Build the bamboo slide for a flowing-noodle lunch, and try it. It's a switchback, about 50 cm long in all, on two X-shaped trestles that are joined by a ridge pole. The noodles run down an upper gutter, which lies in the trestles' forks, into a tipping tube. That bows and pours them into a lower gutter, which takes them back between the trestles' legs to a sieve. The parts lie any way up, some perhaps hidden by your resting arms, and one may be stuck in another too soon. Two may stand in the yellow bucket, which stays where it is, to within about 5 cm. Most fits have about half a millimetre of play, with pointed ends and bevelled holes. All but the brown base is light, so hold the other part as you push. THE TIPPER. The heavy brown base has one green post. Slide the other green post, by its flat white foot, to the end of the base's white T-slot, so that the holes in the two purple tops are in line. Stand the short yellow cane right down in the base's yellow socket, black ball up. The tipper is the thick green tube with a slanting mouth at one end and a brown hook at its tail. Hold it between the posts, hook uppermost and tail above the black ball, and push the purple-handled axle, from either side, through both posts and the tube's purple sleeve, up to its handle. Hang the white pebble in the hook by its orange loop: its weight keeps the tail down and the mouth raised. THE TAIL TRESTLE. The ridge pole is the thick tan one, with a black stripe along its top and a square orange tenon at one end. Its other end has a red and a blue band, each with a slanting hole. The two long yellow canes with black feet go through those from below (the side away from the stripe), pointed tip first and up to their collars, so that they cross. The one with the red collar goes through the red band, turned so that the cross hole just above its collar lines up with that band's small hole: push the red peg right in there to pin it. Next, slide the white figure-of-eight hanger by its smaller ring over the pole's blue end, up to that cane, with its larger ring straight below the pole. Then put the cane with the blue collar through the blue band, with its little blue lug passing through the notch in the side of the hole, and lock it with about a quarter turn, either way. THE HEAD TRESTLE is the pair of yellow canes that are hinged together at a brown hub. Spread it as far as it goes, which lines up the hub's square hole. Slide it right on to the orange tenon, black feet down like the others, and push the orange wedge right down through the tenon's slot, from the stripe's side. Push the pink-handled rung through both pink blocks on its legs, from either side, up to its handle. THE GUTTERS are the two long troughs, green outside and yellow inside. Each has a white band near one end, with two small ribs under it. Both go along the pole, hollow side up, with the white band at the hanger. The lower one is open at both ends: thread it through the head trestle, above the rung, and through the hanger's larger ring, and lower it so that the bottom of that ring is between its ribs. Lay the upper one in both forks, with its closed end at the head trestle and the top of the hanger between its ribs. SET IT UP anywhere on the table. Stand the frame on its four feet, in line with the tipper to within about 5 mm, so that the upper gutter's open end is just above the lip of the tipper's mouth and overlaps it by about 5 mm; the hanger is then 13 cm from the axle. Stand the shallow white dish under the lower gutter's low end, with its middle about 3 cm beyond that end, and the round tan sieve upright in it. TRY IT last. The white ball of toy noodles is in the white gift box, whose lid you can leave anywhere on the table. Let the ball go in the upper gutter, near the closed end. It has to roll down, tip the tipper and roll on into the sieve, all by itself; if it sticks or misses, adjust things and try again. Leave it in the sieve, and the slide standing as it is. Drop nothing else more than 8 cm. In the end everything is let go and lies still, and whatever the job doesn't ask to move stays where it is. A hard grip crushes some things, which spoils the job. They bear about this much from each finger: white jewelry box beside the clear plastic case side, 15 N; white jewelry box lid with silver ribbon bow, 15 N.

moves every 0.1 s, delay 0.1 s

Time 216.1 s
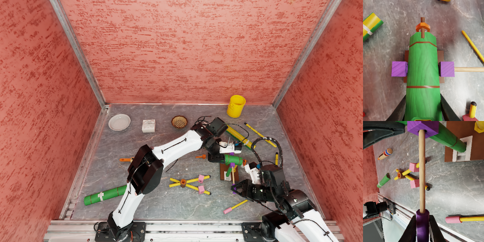C551 R555692315437570533572569493014 L549693351555584498493502400038

R500502496
R500502496
R500502496
R500502497
R500502497
R500502497
R500502497
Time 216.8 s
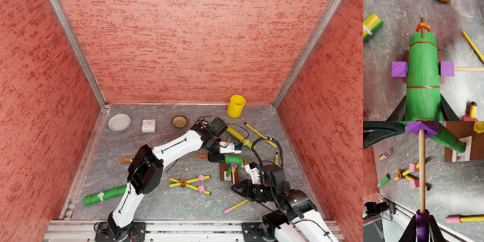C551 R555692315437570534572569492014 L549693351555584498493503400038

R500502497
R500502497 L499501499
R500502497
R500501497
R500501498
